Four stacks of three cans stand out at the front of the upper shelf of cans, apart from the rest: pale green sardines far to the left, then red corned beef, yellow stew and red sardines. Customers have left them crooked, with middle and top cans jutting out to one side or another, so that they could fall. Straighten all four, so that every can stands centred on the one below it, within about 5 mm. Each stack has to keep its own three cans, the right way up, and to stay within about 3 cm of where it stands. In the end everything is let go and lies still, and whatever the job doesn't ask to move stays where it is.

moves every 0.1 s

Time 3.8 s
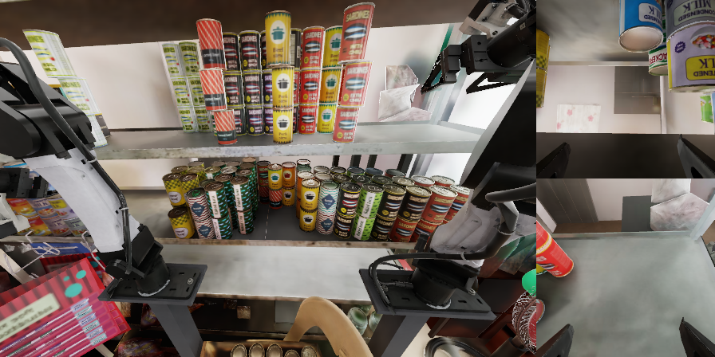C527 R593503356500564577600505496092 L363551348503555583400503502092

R494505501502498501500 L501499496499500505500
R489509502505496503500 L502499492497500510500
R483510503508494504500 L503494489496500517500
R478508505511492506500 L504486488495501523500
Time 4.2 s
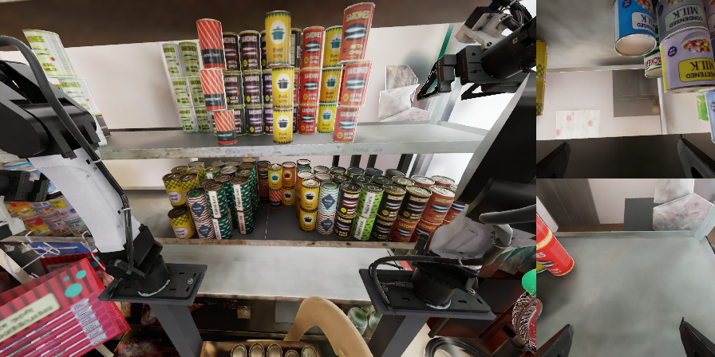C527 R591506356498560580600505499092 L363551346498557582400494501092

R476505505512491507500 L504482489494501526500
R474502504513490508500 L504483490494502527500
R475499503513490508500 L504484491494502526500
R474497502513489509500 L504484492494502525500
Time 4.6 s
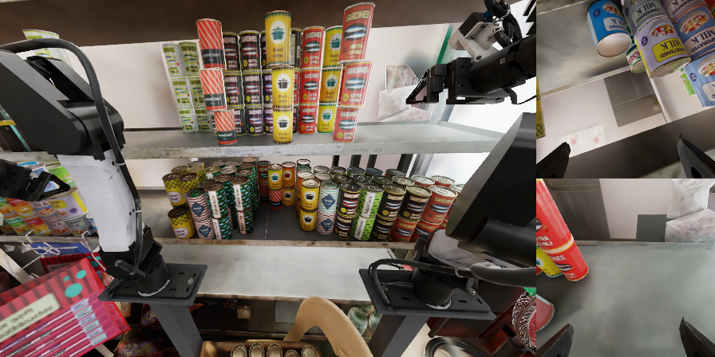C527 R586507357491549587600507507092 L364547343482559579406467503092

R474496502512489509500 L504484493493502525500
R474495501512489509500 L505484494493502525500
R475494500511489509500 L505484496493503526500
R475494498511489509500 L506485498493504525500
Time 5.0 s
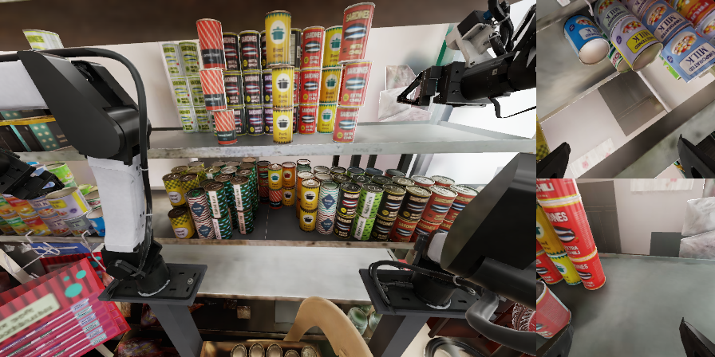C527 R581506358482537591598508516092 L364543342469558575416446507092

R475494498511488509500 L506485499493504525500
R475495497510487509500 L505485500492504525500
R475496496509487508500 L506484501492504525500
R475497495508487508500 L506485501492504525500
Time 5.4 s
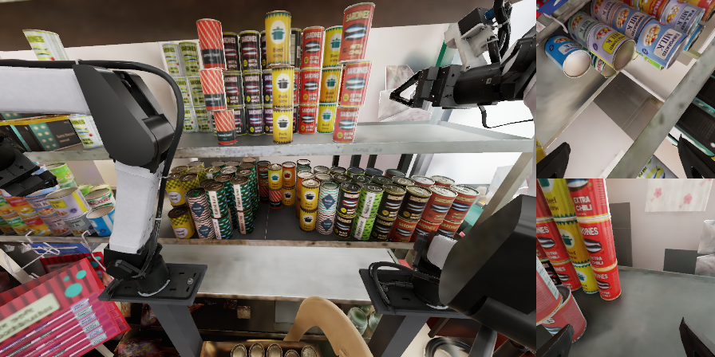C527 R574503357470522593596508529092 L364538341454552572436424514092

R475497494508487508500 L507486503492505524500
R476498494508487508500 L507486504492505524500
R479500495507488508500 L506485505492506525500
R481501495507490508500 L507485505491505525500
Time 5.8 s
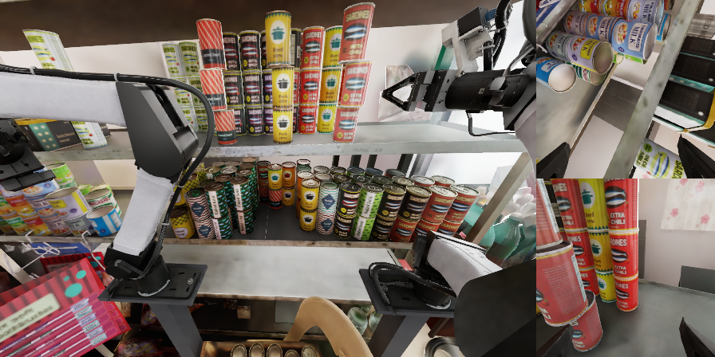C527 R568502356459509591591504541092 L365534341444543571459412522092

R482501495507491508500 L507486506491505525500
R483501496507492509500 L507486506491505524500
R486501497507493509500 L507487505491505524500
R489500498507495510500 L506487505491505524500
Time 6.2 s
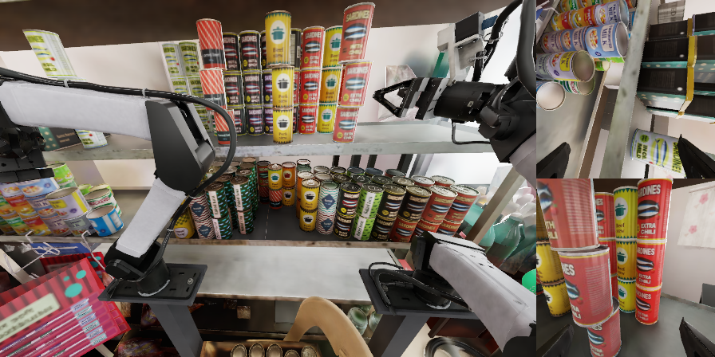C527 R561501353447496585585501553092 L365529343437533570484406530092

R491500498508496510500 L507487506491505525500
R491499498509497511500 L507486507491504525500
R493499499509499510500 L508487507491504525500
R494497499510501509500 L507487507491504525500
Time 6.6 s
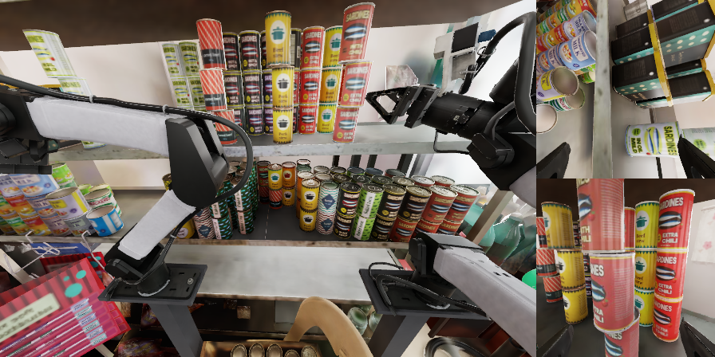C527 R555501351440483578579500561092 L367524345433520572512408537092

R498496500509503508500 L507487506492503525500
R501497501508505507500 L506488507492503525500
R505495502505506505500 L507488507492503525500
R506493502503505504500 L508487507491502525500
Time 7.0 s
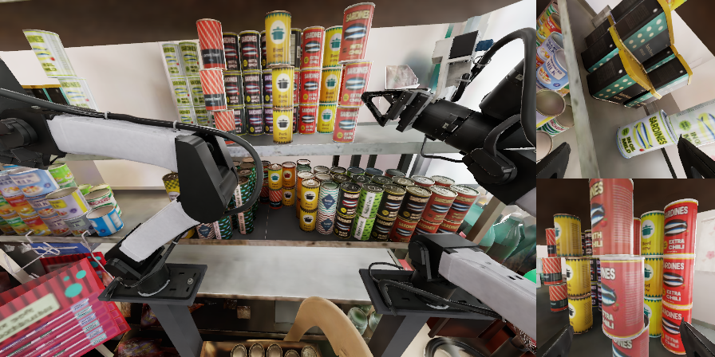C527 R553501350441474576579501562092 L368519348433507574537417541092

R507493501502504503500 L508487507492502526500
R504494500502502502500 L508486507492501527500
R503496500 L508488507492501526500
R502496499 L509488507492501526500
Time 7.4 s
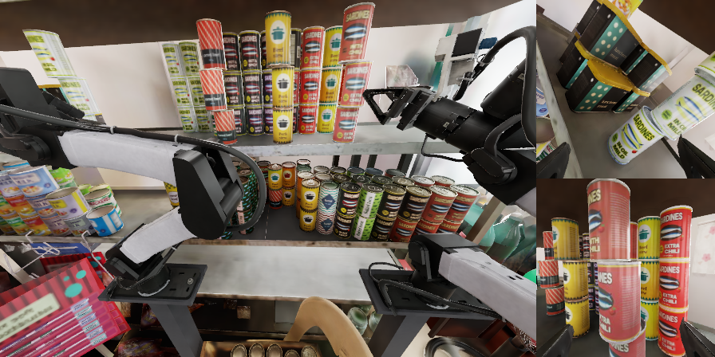C527 R554500350442473577580501560092 L370514351436493577559432544092

R502497500 L509487507493500526500
R501498500 L510487507493500526500
R501498500 L510488508493500526500
R502498500 L510488508493500527500
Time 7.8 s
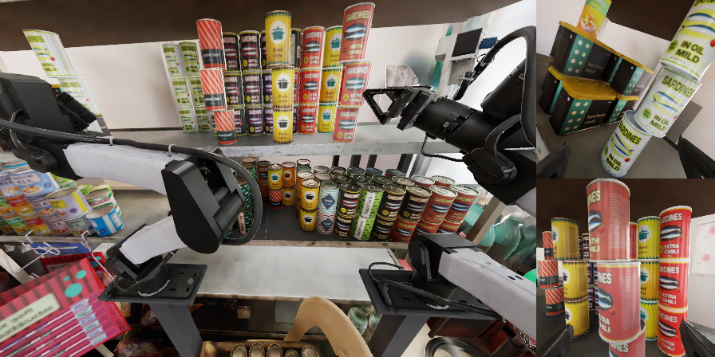C527 R554500350442473577580501560092 L372509354442481579576453545092

R502498500 L509490509493500526500
R501498500 L508492510493499525500
R502498500 L508492511493499525500
R503498500 L507493511494499524500
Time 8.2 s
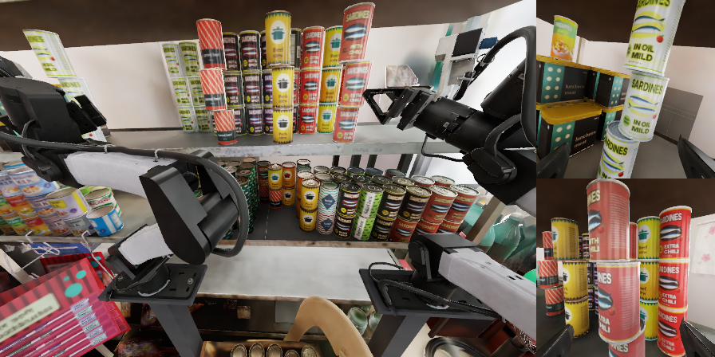C527 R554500350442473577580501560092 L375505358451470582587477544092

R502498500 L504497507495498518500
R501498500 L504499507495499514500
R501498499 L505498506496500512500
R501498500 L507497507497501512500
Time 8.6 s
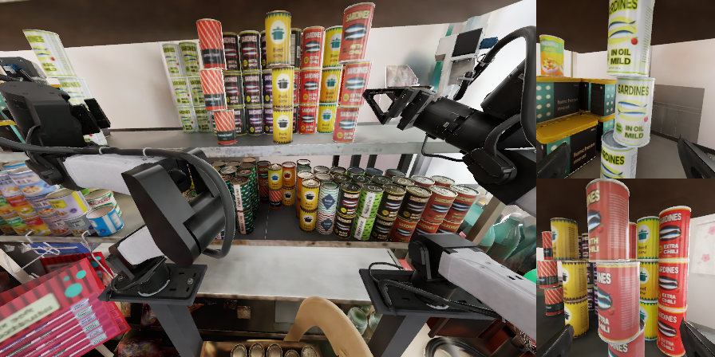C527 R554500350442473577580501560092 L376503360455466583589492545092

R501498500 L505499505497501509500
R501498500 L504498502498500506500
R501498499 L504495500499499504500
R501498500 L504492499500499503500
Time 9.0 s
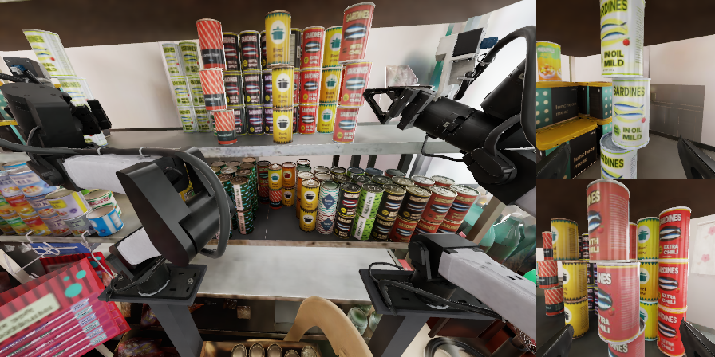C527 R554500350442473577580500560092 L377503361457465583589496545092

L505491498501500503500
L505490498501500504500
L505490498501500504500
L505490498501500504500
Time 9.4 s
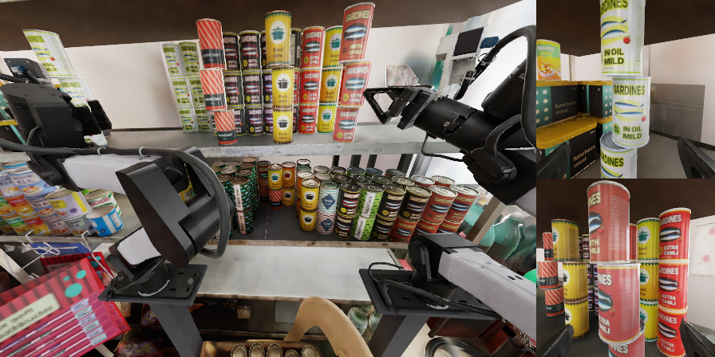C527 R554500350442472577580500560092 L377503361457466583589496545092

L505490498501500504500
L505490498501500504500
L505490498501500504500
L505490498501500504500
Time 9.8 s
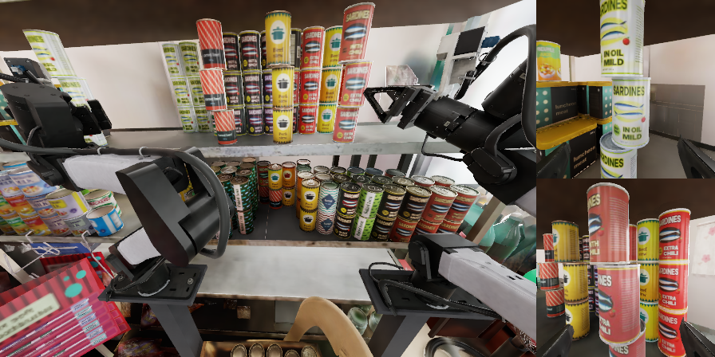C527 R554499350442472577580501560092 L377503361457465583589496545092

L505491499501500503500
L505491499501500503500
L505491498501499503500
L505491498501500503500
L505491498501500503500
L504492499501500503500
L504492499501500503500
L504492499501500503500
L504492499
L504492499
L504493499
L504493499
L503493499
L503494499
L503494499
L503494499
L503494499
L503494499
L503494499
L503494499
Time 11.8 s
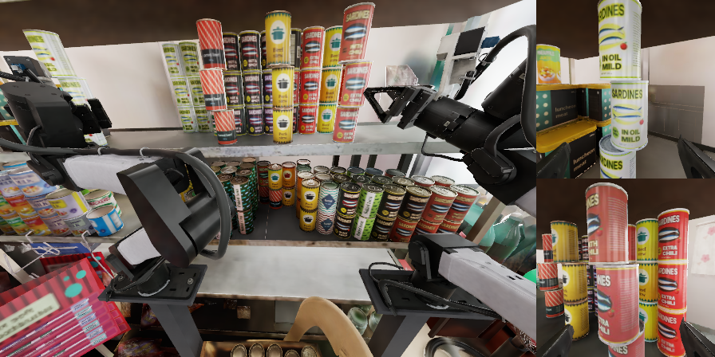C527 R554499350443472577580501560092 L377502360457464583589497545092

L502495499
L501497500
hold
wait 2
R492488507500501499500 L497484505502499503500
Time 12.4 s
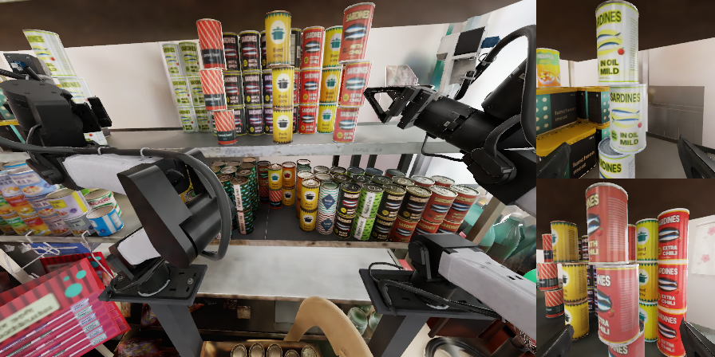C527 R554499350442472577580502560092 L378500361458463583590498544092

R484475514499501498500 L493468510505499505500
R479463520500503497500 L487462514507498505500
R482455522503507497500 L481469515507497502500
R483455523503508497500 L479473515506496501500
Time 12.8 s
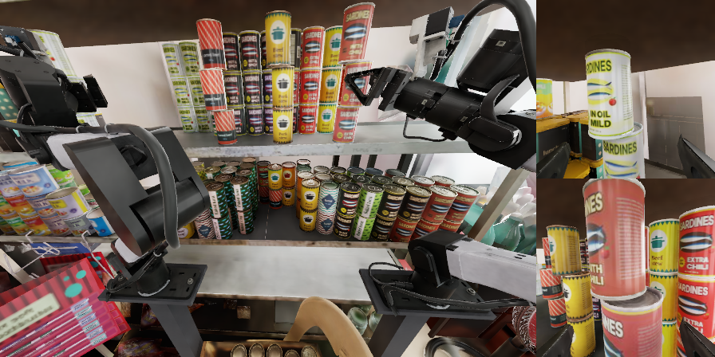C527 R544492357439477575577503564092 L376487366463454581591502542092

R483457524502508498500 L479473514506496501500
R491471516502507498481 L481471514507497501500
R499484506502505499481 L482471514507497501500
R505490499502503500480 L486483509505497500480
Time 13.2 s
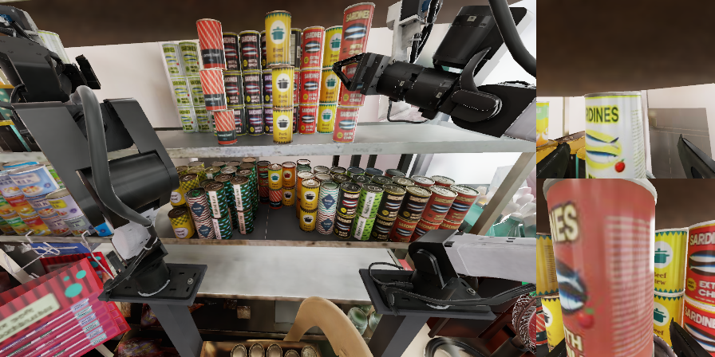C527 R540487364442480579580502559071 L371477371464447577590502543087

R505489496503500501488 L489495504502497498480
R506489497503499501485 L492504500500498497475
R505489497503498501490 L496505499499499497484
R502490495502498501485 L496505500499500497480
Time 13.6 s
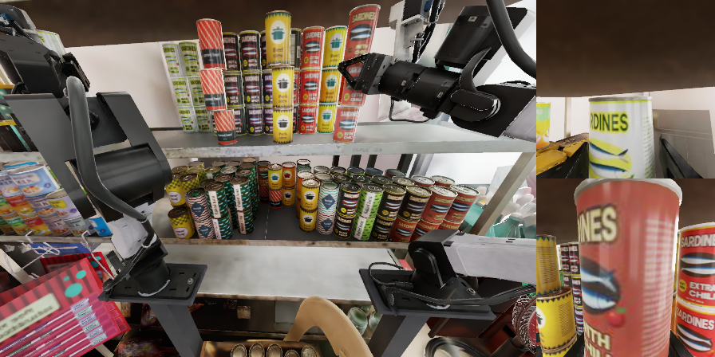C527 R542487365444479580582502558053 L370477372463447576590501545055

R500490494502497501489 L496504500499500498487
R500490493502498501526 L496502500499500498460
R500489492502498501527 L495499501499500498460
R501504490498498498516 L499499503500500498460
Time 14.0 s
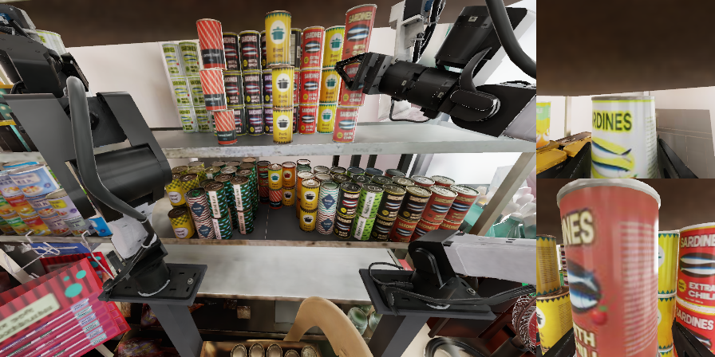C527 R542487365443480580581502558078 L369477372462448576590500545053

R503519488494498494500 L503499505
R503517487496498495500 L504499504500499499490
R503521488496498494500 L502498505501498500490
R502527488493497493500 L500498505
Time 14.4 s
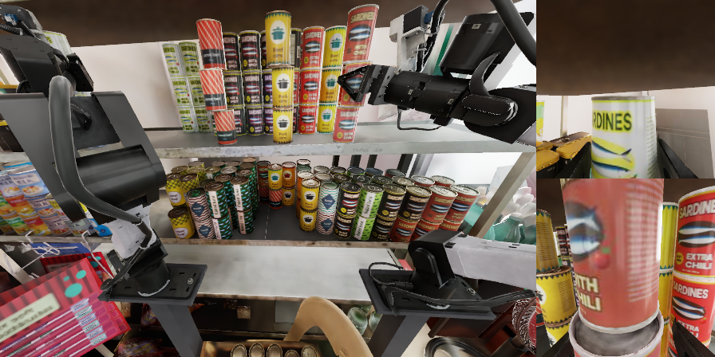C527 R544495363443491582582503557078 L371477375463448577590500544053

R501517489496497494494 L495507507499498499490
R499500489501497497494 L490515508498497497490
R498490491504497499482 L490517507498498497490
R498486492504497501485 L491519505498498497490
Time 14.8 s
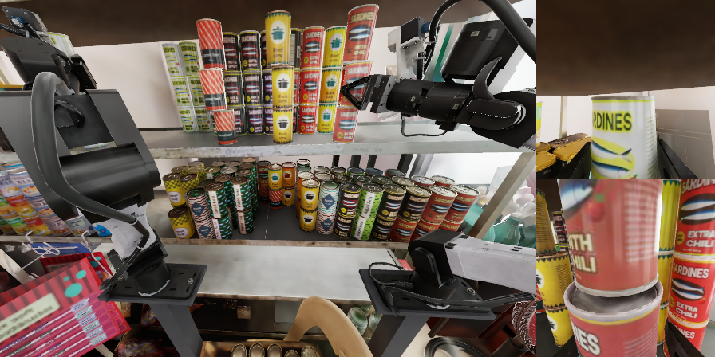C527 R544499362442495582582503558062 L371477376462447576590500544053

R498486492504497501481 L493518503498499497490
R499486492504498500487 L495518502498499497490
R500481493503499500460 L494518503497500496524
R500475493503499500460 L494518503497500496524
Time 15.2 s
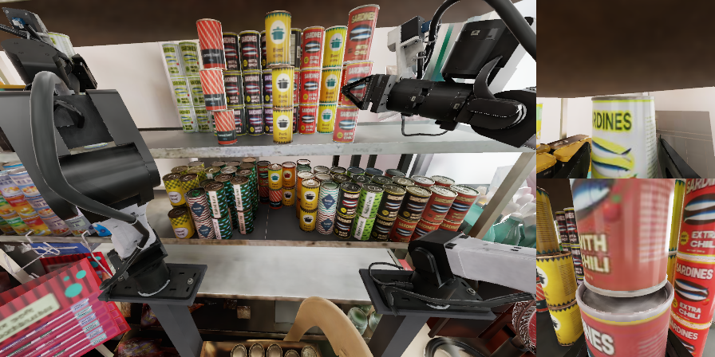C527 R544499362442496581581503558053 L371477376463446576590501544065

R500472498504499501460 L494517506492500495520
R500470501507498503490 L495515509487500493500
R499480504506498502490 L493518513483500492500
R497491505503497501490 L496514513484501494500
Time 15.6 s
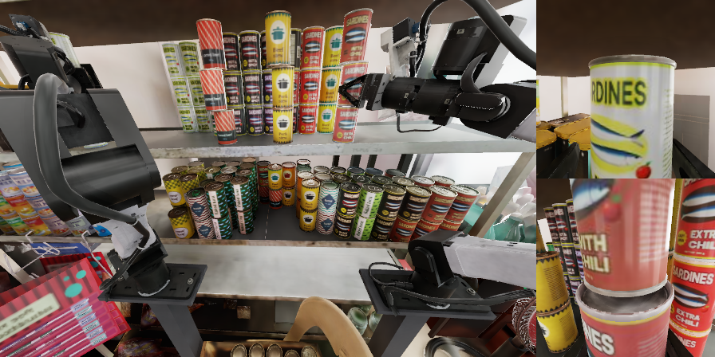C527 R544499367443498582582503557053 L368483379457463582589497546075

R497491497504497502490 L498512510489501497488
R498492491505497502490 L500511507494502499488
R499495490505497502490 L497510503497501498482
R499498490504498501490 L494511502498501497487
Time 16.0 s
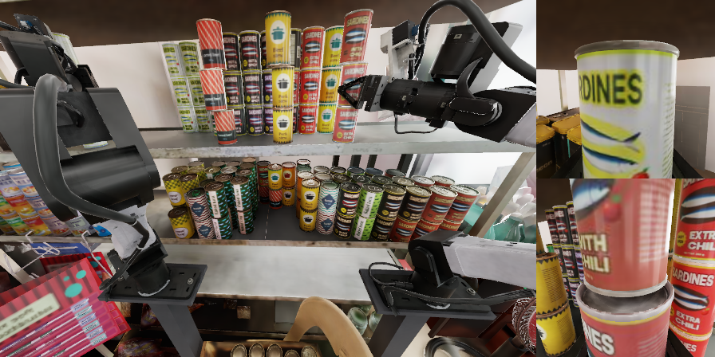C527 R544499367443495582582503557053 L368484380457467584589499546055

R498498492503497501490 L494510501498501497484
R498499493502498500490 L495510502499501497489
R498499494501498500524 L496510502498501497526
R498499494501498500524 L496510502498501497526
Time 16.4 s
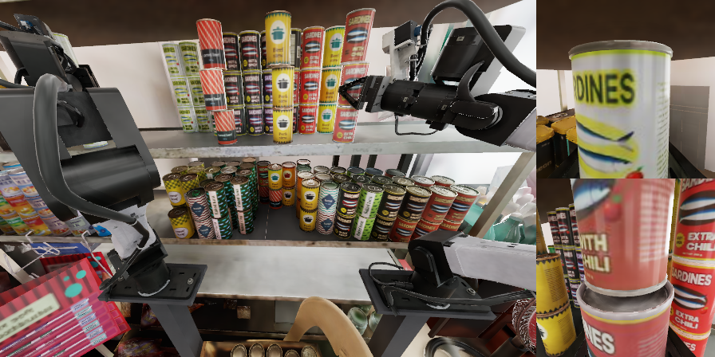C527 R544499366443494582582502557066 L368484380457467584589499545069

R499495495503498502536 L499521497497498496530
R498491494505498503517 L501529493495496496515
R498490494506498504508 L501535490494494495507
R499492495505498504500 L498535492494494495500
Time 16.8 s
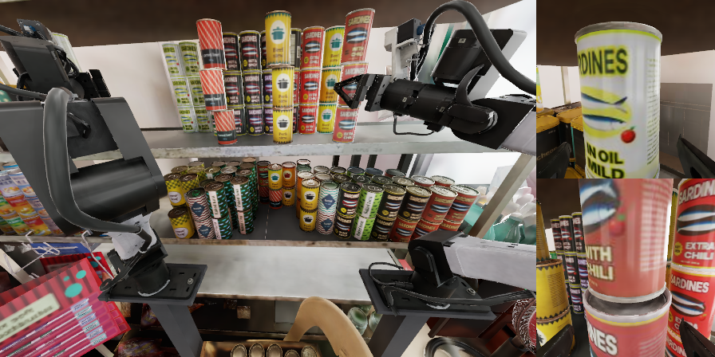C527 R544497366443488581582501557091 L370487377454469583588499548091

R499493495503498504500 L497533495495495495500
R498490496505498506500 L495524498496496496500
R498486497508498507500 L495514500498498497500
R498489497506498505500 L495512501498499497500
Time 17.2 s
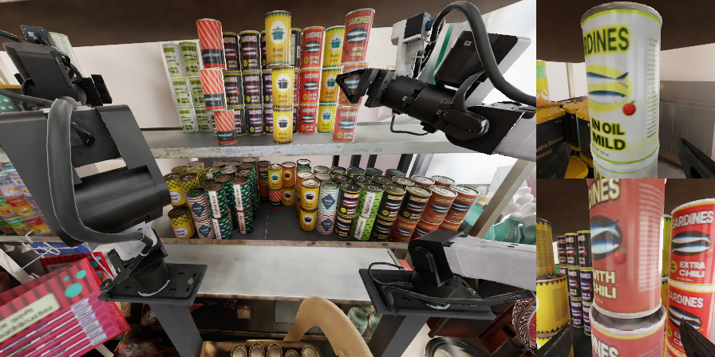C527 R545493365444478580582501558091 L371490375452470582587499550091

R498495497502498502500 L495513502498499497500
R498495496 L495513502498499497500
R498494496 L495513502498499497500
R498494496 L495513502498499497500
R498494496 L495513502498499497500
R498494495 L496513502498500497500
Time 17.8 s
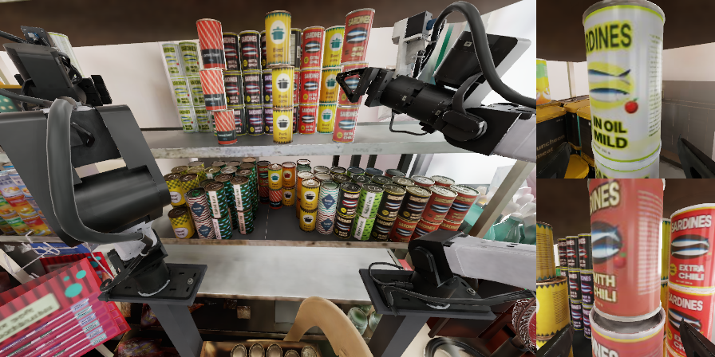C527 R545492365444477579582501558091 L370490375451471582586499551091

R498494495 L497511502498500497500
R498493495 L497507502
R498492495 L498506501
R499492495 L498506501
R499492495 L498506501
R499492495 L498506501
R499492495 L498506501
R499492495 L498506501
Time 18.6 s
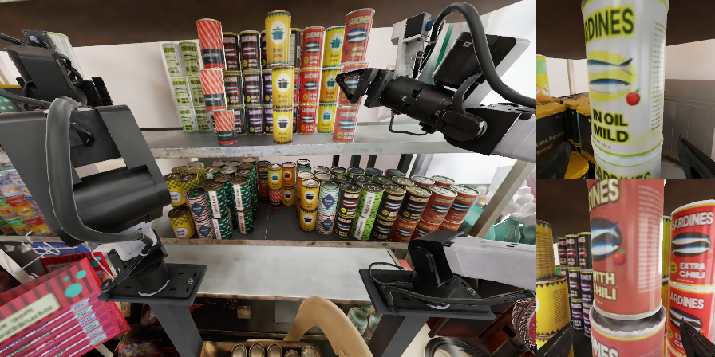C527 R545492365444477580581501558091 L370492376451472582586498551091

R499492495 L498505501
R499492495 L498504501
R499492495 L499502500
R499494496 L499502500
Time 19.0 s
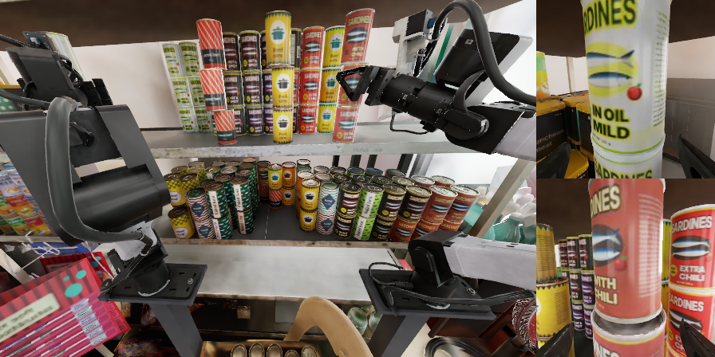C527 R545491365444477579581502558091 L370492376451473583586498551091

R499495497
R499496497
R499496497
R499496497
R499496497
R499497497
R499496497
R499497498
R499497498
R499498498
R500497498
R500497498
R500497498
R500498498
R500498499
R500498499
R500498499
R500498498
R500498499
R501485499505500503500 L497514503497498498500
R501472499508500506500 L493529507494496496500
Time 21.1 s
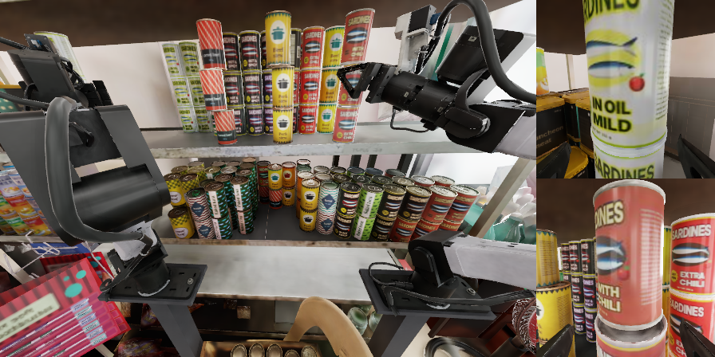C527 R545488364444473578581501559091 L369495376450475583586497551091

R501465500510500507500 L490538509492494495500
R500466503509500508500 L489539509491492496500
R501466506509500509500 L488538507490491496500
R501479506505501506481 L491524503493492499483
